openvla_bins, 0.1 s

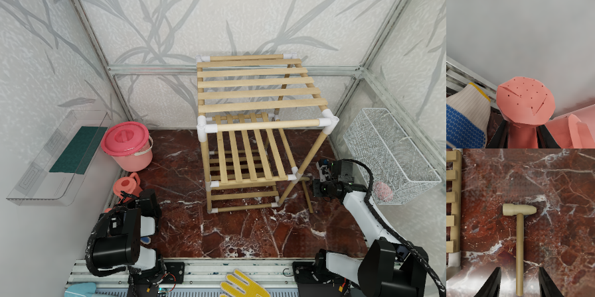R 396 163 873, -2 12 99, 100 0 2, 40. L -429 249 839, -94 -3 34, -4 -97 -22, 27. Camera 893, 1 -63 -78

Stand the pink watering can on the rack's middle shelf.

128 128 128 128 128 128 106 129 127 127 128 129 129 0
